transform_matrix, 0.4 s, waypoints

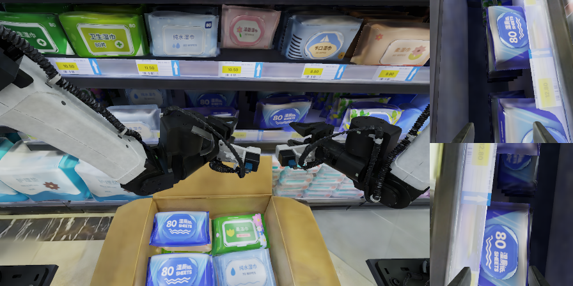R 330 -220 73, 86 45 -24, 23 9 97, 50. L 308 -50 107, 76 -62 -18, -15 10 -98, 51. Camera -73 2 431, 72 -2 -70, -2 -100 1
right matrix: -0.454 0.229 0.861 0.330 0.891 0.090 0.445 -0.220 0.024 0.969 -0.244 0.073; gripper: 0.050
left matrix: -0.632 -0.151 0.761 0.308 -0.775 0.096 -0.625 -0.050 0.021 -0.984 -0.178 0.107; gripper: 0.051

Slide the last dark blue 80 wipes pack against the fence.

right matrix: -0.429 0.199 0.881 0.342 0.903 0.088 0.420 -0.340 0.006 0.976 -0.218 0.088
left matrix: -0.424 -0.243 0.873 0.344 -0.906 0.119 -0.407 -0.131 -0.005 -0.963 -0.270 0.094; gripper: 0.050
